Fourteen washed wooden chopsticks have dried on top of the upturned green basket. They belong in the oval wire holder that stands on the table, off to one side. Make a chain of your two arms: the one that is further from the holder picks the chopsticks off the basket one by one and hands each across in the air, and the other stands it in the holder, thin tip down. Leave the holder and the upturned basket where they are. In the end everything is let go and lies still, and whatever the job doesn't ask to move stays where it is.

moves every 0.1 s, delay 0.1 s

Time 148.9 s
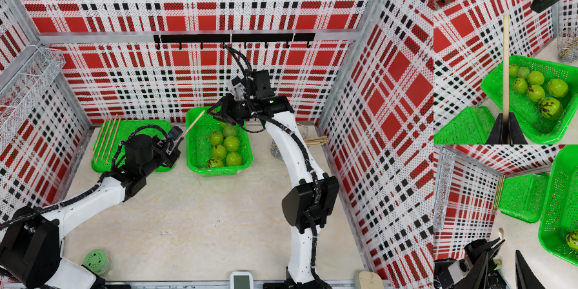C550 R491639399419547535556579523030 L466658391549524584574539445006

L500505500
L500505501
L500505500
L500505500
L500504500
R492504502 L500504500
R485508505501501500500 L500504500
R479512509 L500503500
R473518513 L500503501
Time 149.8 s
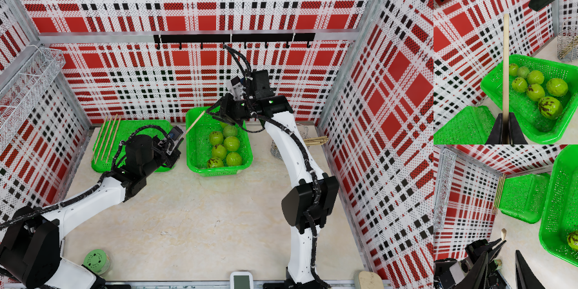C550 R490639399419546535556579524030 L466659391549525584574539445006

R475522515 L500502501
R479522517499504500500
R485515515500504500500
R488510513501504500500
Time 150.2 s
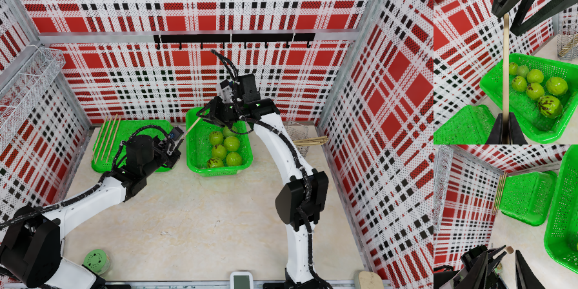C550 R482644402418547534555580524030 L466660391549526583574539445006

R492507510501503500500
R495506508500503500500
R497504507
R498503506
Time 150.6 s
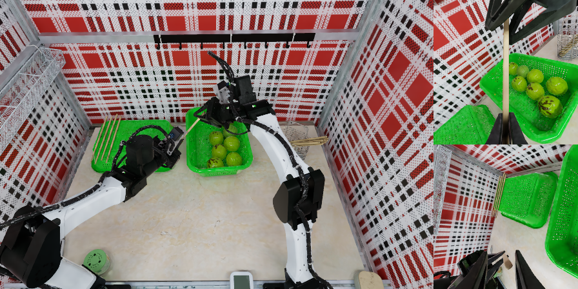C550 R480645403418547534556580524030 L466660391549526583574539445006

R498502506
R498502506501502500495
R498503505501502499495
R498502503
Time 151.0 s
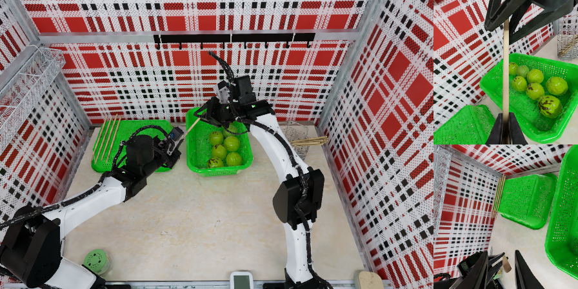C550 R480646404419547536556580523027 L466660391549526583574539445006

hold
hold
hold
R501499500500500500475
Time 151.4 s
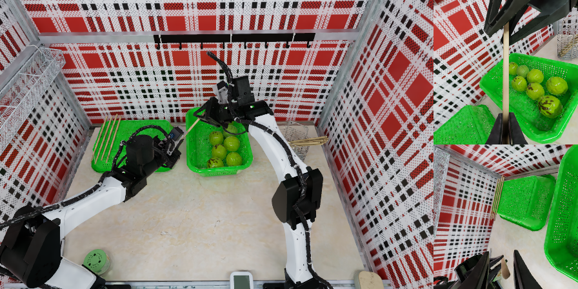C550 R479646404420547537557579523026 L466660391549526583574539445006

R500499499500500500475
R500499498500499501491
R500499498500499501493
R500498498500499501493
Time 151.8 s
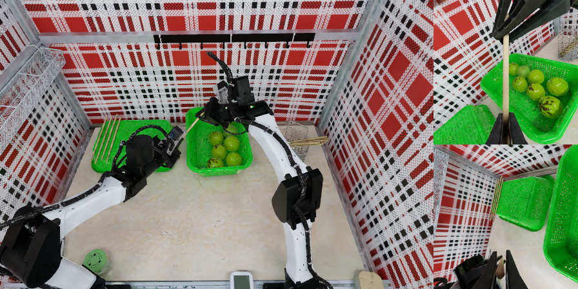C550 R480646405420547537557579523008 L466659391549525584574539445006

R500498498500499501493
R500499498
R500498498
R500499498
R500498498
R500498498
R500497498
R500497498
R500497498
R500497498
R500498498
R500498498
R500497498
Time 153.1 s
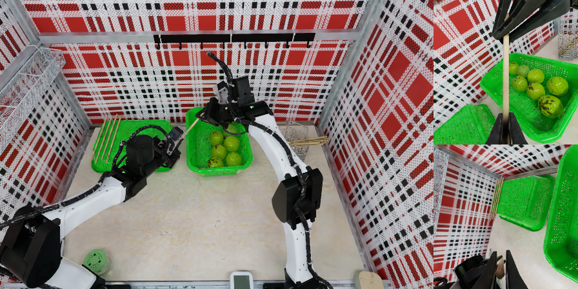C550 R480647405420547537557579522008 L466660391548526584574539445006

R500497498
R500497498
R500497499 L501499500501501500516
R500497498 L501498500501501500516
R500497499 L501499500501501500512
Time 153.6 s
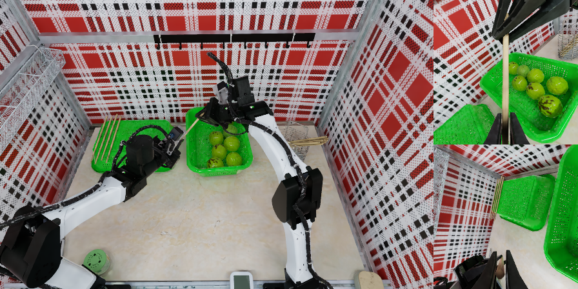C550 R479647404419547536556580523008 L466660391549526583574539445014

R502499501
R502500502
R502500502
R509498503502503497493 L493490492499498499500
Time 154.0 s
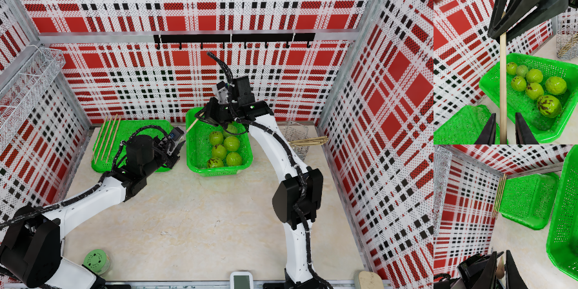C550 R479646404418546535555580524008 L467660391550526583573539444020

R516497503503503495493 L486481484498497499500
R530492502505505493493 L464489494491490498500
R542487501508506491493 L444497507486484496500
R560481502511508487493 L431513521480479495500
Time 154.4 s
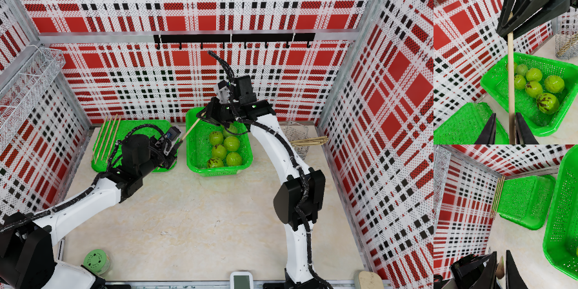C550 R482644403420547537558578526008 L462657389547527584575537445020

R572480502512509484493 L428528525475477495500
R576484502512509482493 L433535524473479495500
R577485502512509481493 L436540523472480494500
R577485501513508480493 L436542522471480494500
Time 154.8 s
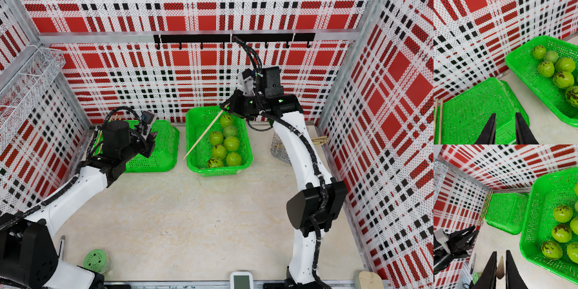C550 R504635404430550552569566530008 L438659400528541587588525460020

R577484500514508480493 L436541520471479494500
R578485501514508480493 L437538519472479493500
R579486502514508480493 L437538517472479493500
R579489504514508480493 L437539515472479493500
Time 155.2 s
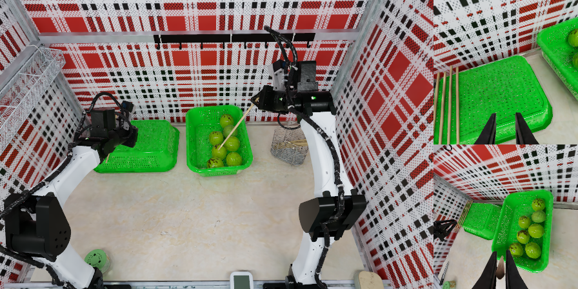C550 R529628405445551566582548531008 L416668412511559580597513477020

R578492506514508480493 L438540514471479493500
R577495507514508480493 L448541509474483494500
R576497509515507480493 L456542504477485495500
R568500511513506482493 L467545499481490496500
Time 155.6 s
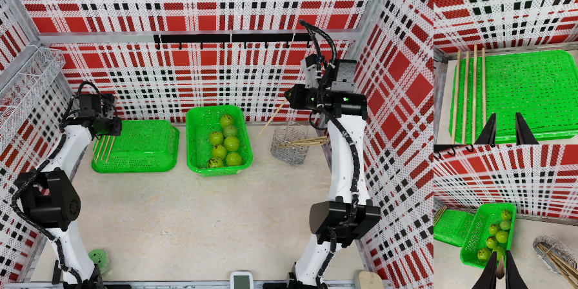C550 R554623406462548579592527528008 L396676422500573568600504495020

R560501513513505484493 L472544502485492497500
R544501512510503487493 L478539502488494498500
R532502511508502490493 L483534502492496498500
R518500508506501494493 L490522498494498498500
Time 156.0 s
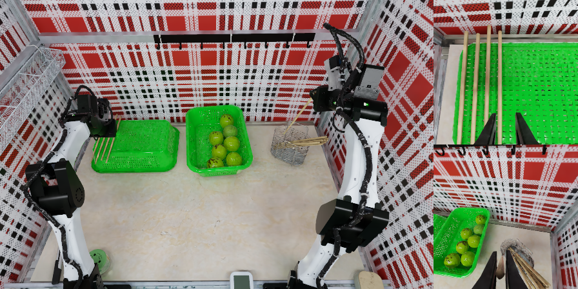C550 R572623408474544586597510524008 L387687426497580559600502502020

R510502507504500497493 L495512496496498499500
R506503505 L498507496497499499500
R505501504 L499505496497499499500
R505501503 L499505496497499499500
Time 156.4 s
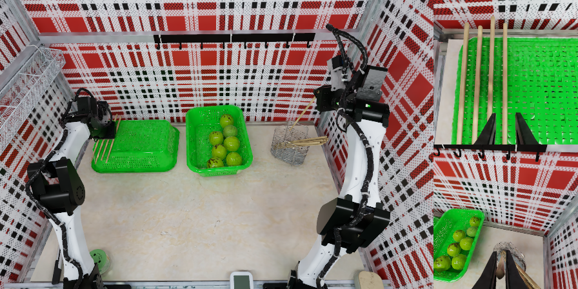C550 R575623409476542588597506524008 L386690426497582558600501503020

R505502503 L499506496497499499500
R504503502 L499507495497499499500
R503504502 L499508495496499499500
R501504502 L499506496497499499500
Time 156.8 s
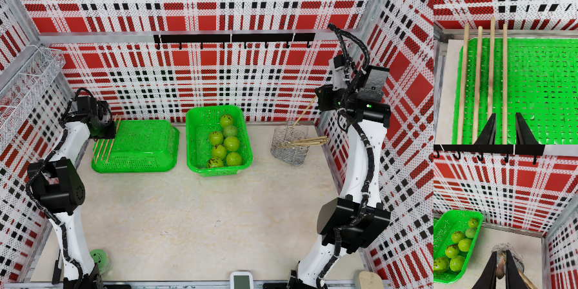C550 R576623409476541588597505524008 L386690426497582558600501503020

R500502501 L499504497
R500502501
R501502501
R501502501 L501498500
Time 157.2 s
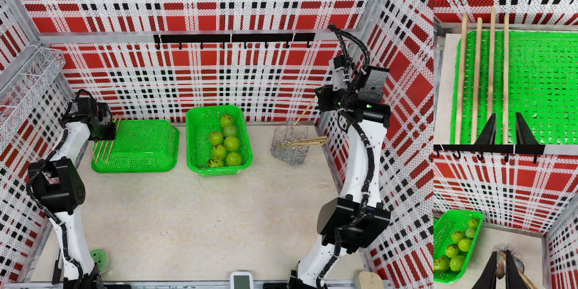C550 R576623409476541588597505524008 L385692425498583555600501504020

R501502502 L501498500
R500502502 L501498500
R500502501
R501502501
R501502501
R500502501
R500502501
R500511505 L501504504
R500521509499500502493 L501509508
R500536514499500504493 L501513511
R498541517499500505493 L500518514
R497541519500500505493 L499519515
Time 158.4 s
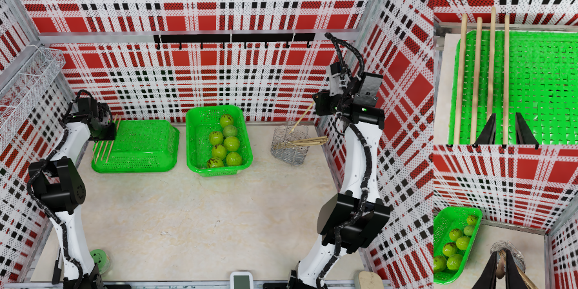C550 R577633412475544587597508524008 L385694425498583555600500504020

R497536521501499505493 L499516515
R497533521501499505493 L499511513
R496535521499499506493 L499507512
R495533518499499506493 L499504510
